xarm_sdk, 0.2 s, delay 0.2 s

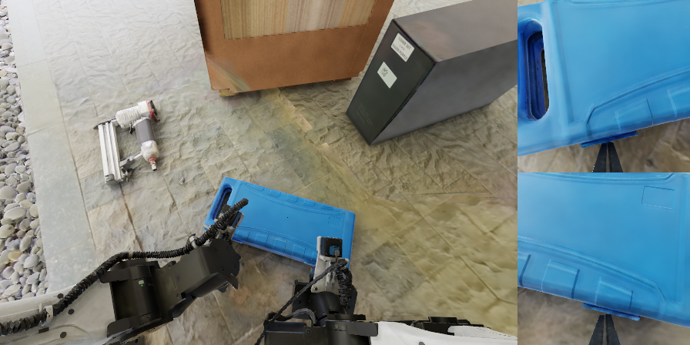R 122 -118 39, 66 -6 -75, -12 -99 -2, 0. L 181 57 37, 55 -34 -76, -51 -86 1, 0. Camera 56 0 566, 49 -2 -87, -2 -100 1
right.set_servo_cartesian([121.6, -117.8, 39.3, -178.2, -41.1, -7.9])
right.set_gripper_position(0)
left.set_servo_cartesian([180.6, 56.8, 37.4, 179.4, -40.2, -30.6])
left.set_gripper_position(0)

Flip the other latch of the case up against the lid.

right.set_servo_cartesian([121.4, -125.9, 39.3, -180.2, -41.3, -5.7])
left.set_servo_cartesian([181.7, 56.6, 38.4, 179.7, -40.5, -30.8])
